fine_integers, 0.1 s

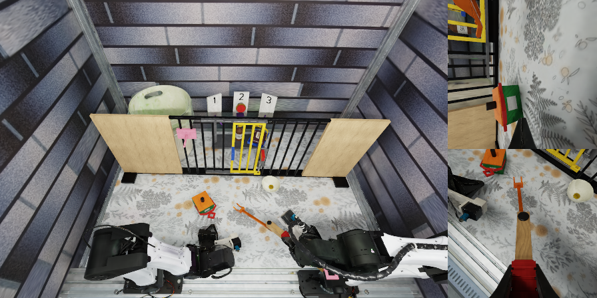R 92 -137 191, 51 39 -76, 64 -77 4, 23. L 179 106 41, 89 -12 -44, -45 -9 -89, 0. Camera -128 70 886, 64 -1 -77, 0 -100 1
9185,-13661,19116,-26041,-9591,-9691,2301,17862,10561,4125,-15909,15653,-11217,0

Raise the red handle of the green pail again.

9883,-14596,18655,-26362,-9027,-9802,0,19164,10348,2678,-15682,16103,-10962,0
